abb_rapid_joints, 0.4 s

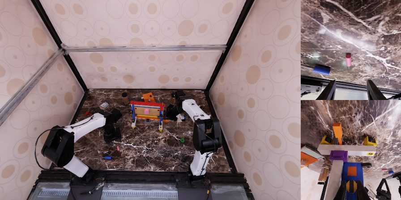R joints 10 105 82 -55 -31 108, 363 -157 123, 9 53 -84, -99 11 -4, 14. L joints -28 93 62 -67 11 -48, 200 166 75, -22 -12 -97, 39 -92 2, 51. Camera -121 -72 885, 64 2 -77, 2 -100 -1
T_ROB_R: MoveAbsJ [9.6,105.2,82.3,-55.4,-30.6,108.0], vmax, fine, tool0;
T_ROB_R: g_MoveTo 14.4;
T_ROB_L: MoveAbsJ [-27.6,93.3,61.9,-67.0,11.3,-48.4], vmax, fine, tool0;
T_ROB_L: g_MoveTo 50.8;

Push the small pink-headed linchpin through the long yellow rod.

T_ROB_R: g_MoveTo 12.4;
T_ROB_L: MoveAbsJ [-27.4,93.1,61.6,-67.8,11.2,-48.6], vmax, fine, tool0;
T_ROB_L: g_MoveTo 50.9;
